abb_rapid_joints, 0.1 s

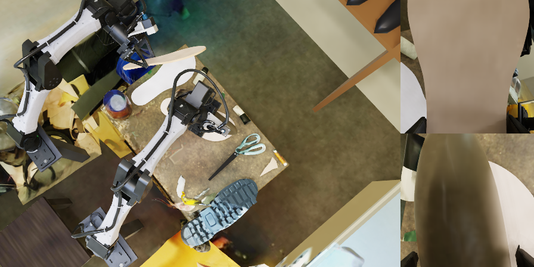R joints 17 146 134 -60 18 88, 559 -120 46, 37 -21 -90, -90 -31 -30, 91. L joints 9 142 134 -80 69 37, 503 147 165, 16 -92 -37, -59 -39 71, 73. Camera 363 -300 1165, 12 14 -98, 77 -63 0
T_ROB_R: MoveAbsJ [16.6,146.4,134.5,-60.3,18.1,87.5], vmax, fine, tool0;
T_ROB_R: g_MoveTo 91.1;
T_ROB_L: MoveAbsJ [8.7,141.8,133.9,-79.6,69.1,37.1], vmax, fine, tool0;
T_ROB_L: g_MoveTo 73.0;

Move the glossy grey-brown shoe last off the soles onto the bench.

T_ROB_R: MoveAbsJ [15.9,146.5,134.1,-59.8,17.4,86.9], vmax, fine, tool0;
T_ROB_R: g_MoveTo 91.8;
T_ROB_L: MoveAbsJ [8.7,141.8,133.9,-79.6,69.0,37.1], vmax, fine, tool0;
T_ROB_L: g_MoveTo 32.0;
